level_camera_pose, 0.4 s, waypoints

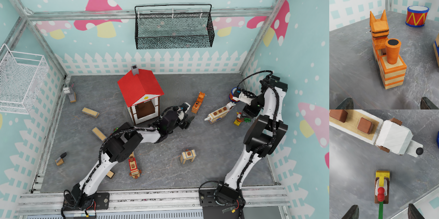R 426 869 504, -20 97 12, 58 1 82, 58. L 143 951 542, 68 30 67, 70 0 -72, 76. Camera 986, 1 86 51, 100 -2 0
R606717376480597512558501582058 L536738385568530567570500428076

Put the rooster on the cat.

R606716375479597514557501582058 L536738385568530567570500428077
